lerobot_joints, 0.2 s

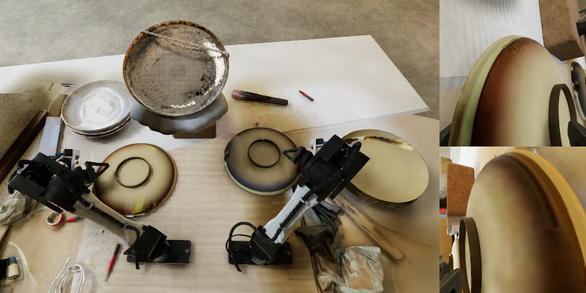R joints -46 122 69 -45 -61 -26, 336 -301 26, 58 65 -49, -10 -54 -84, 93. L joints 66 131 88 -74 57 61, 267 410 48, 67 -57 -48, -1 -65 76, 94. Camera -142 -46 858, 54 2 -84, 2 -100 -1
{"right_j1.pos": -46.3, "right_j2.pos": 122.0, "right_j3.pos": 68.9, "right_j4.pos": -45.0, "right_j5.pos": -60.5, "right_j6.pos": -25.6, "right_grip.pos": 99, "left_j1.pos": 66.0, "left_j2.pos": 130.5, "left_j3.pos": 87.6, "left_j4.pos": -74.3, "left_j5.pos": 57.4, "left_j6.pos": 61.2, "left_grip.pos": 100}

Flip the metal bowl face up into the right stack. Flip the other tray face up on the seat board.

{"right_j1.pos": -47.9, "right_j2.pos": 117.5, "right_j3.pos": 71.3, "right_j4.pos": -54.4, "right_j5.pos": -63.8, "right_j6.pos": -25.7, "right_grip.pos": 100, "left_j1.pos": 71.1, "left_j2.pos": 118.0, "left_j3.pos": 80.9, "left_j4.pos": -84.4, "left_j5.pos": 60.1, "left_j6.pos": 58.9, "left_grip.pos": 91}
